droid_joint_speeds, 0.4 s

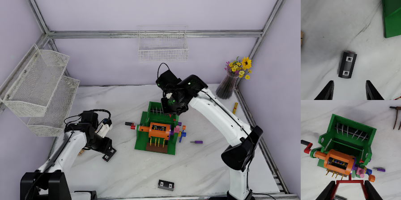R joints 41 113 127 -84 11 30, 345 -45 253, 37 6 -93, 16 -99 -1, 43. L joints -1 76 50 -53 12 18, 249 263 92, 19 -22 -96, -37 -92 14, 51. Camera -116 60 878, 64 -2 -77, -2 -100 0

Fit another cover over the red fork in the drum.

[0.25, 0.15, -0.22, 0.27, 0.27, 0.66, 1.00, -0.01, -0.05, -0.15, 0.09, -0.09, 0.29, 0.46]
